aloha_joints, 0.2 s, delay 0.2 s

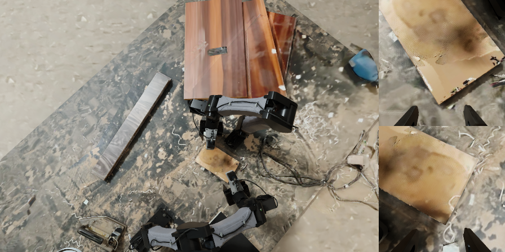R joints 25 74 35 -58 -31 -106, 92 -167 55, -34 43 -84, 78 63 1, 54. L joints -120 128 98 -66 -32 -98, -120 -82 48, 51 -19 -84, -39 -92 -2, 55. Camera 61 -2 1062, 14 -14 -98, -72 -69 0
[-2.090, 2.226, 1.714, -1.147, -0.552, -1.715, 0.60, 0.440, 1.299, 0.608, -1.010, -0.548, -1.850, 0.59]

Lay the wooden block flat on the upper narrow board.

[-2.087, 2.214, 1.715, -1.147, -0.551, -1.710, 0.59, 0.440, 1.298, 0.604, -1.022, -0.544, -1.849, 0.59]
